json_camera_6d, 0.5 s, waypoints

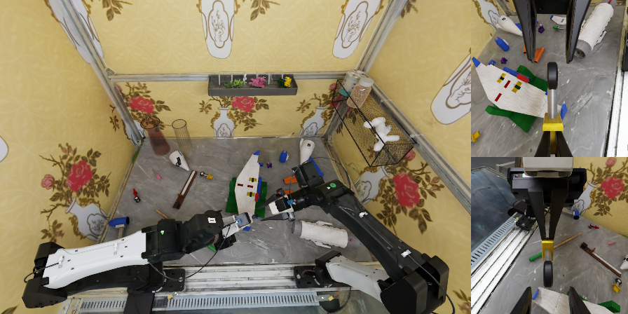R 89 181 617, -91 39 16, -32 -88 33, 36. L 6 213 612, 68 2 74, 34 88 -34, 5. Camera 849, 0 -64 -77
{"right": {"position": [0.089, 0.181, 0.617], "rotation": [-0.273, -0.250, -0.929, -0.325, -0.885, 0.334], "gripper": 0.036}, "left": {"position": [0.006, 0.213, 0.612], "rotation": [0.651, -0.484, -0.585, 0.345, 0.875, -0.340], "gripper": 0.005}}

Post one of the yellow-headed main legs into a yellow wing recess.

{"right": {"position": [0.090, 0.181, 0.609], "rotation": [-0.252, -0.276, -0.928, -0.334, -0.875, 0.350], "gripper": 0.035}, "left": {"position": [0.006, 0.215, 0.613], "rotation": [0.657, -0.481, -0.581, 0.336, 0.876, -0.345], "gripper": 0.000}}
